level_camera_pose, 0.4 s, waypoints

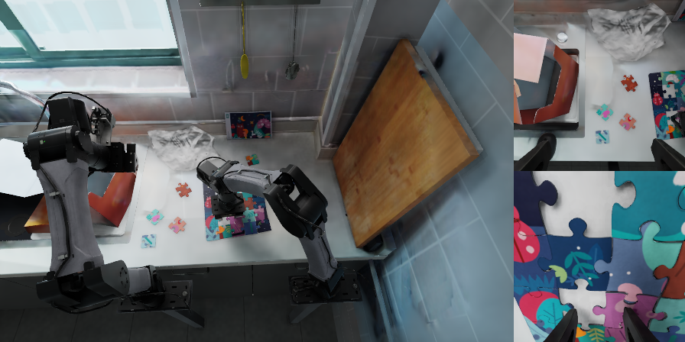R -91 901 400, -6 100 -4, 98 7 17, 43. L -354 606 420, -4 87 48, 100 2 5, 92. Camera 919, 1 84 54, 100 -1 0
R477725350494600496598507517043 L411652355496587548600502505092

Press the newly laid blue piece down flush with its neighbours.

R477725351494600497598507517042
